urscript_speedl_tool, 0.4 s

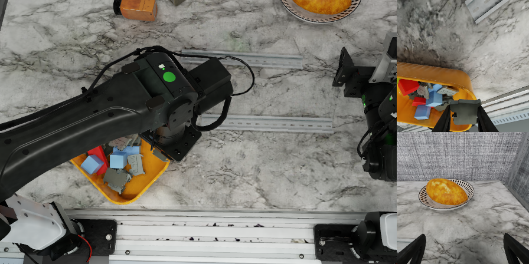R 316 601 355, 5 18 98, 100 0 -5, 92. L -91 603 172, -13 99 1, 78 12 -61, 31. Camera 712, -5 95 30, 100 5 0

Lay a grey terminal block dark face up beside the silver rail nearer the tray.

speedl(in_tool([0.000, 0.000, 0.000, 0.00, 0.00, 0.00]), a=5) # right
rq_move(0) # right
speedl(in_tool([0.107, 0.069, 0.055, -0.18, -0.12, -0.61]), a=5) # left
rq_move(198) # left
